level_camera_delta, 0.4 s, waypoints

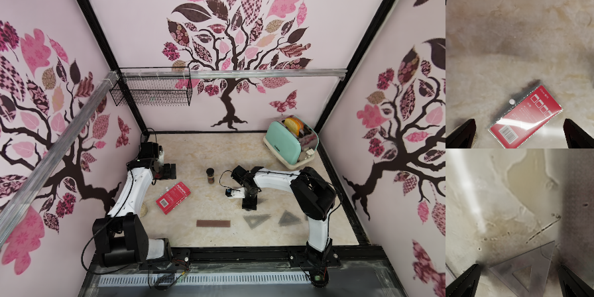R 124 867 379, 1 100 0, 12 0 99, 81. L -282 716 451, -4 89 45, 100 0 10, 92. Camera 881, 0 76 64, 100 1 0

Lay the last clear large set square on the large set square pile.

R502505497500499500488 L500500500500500500501
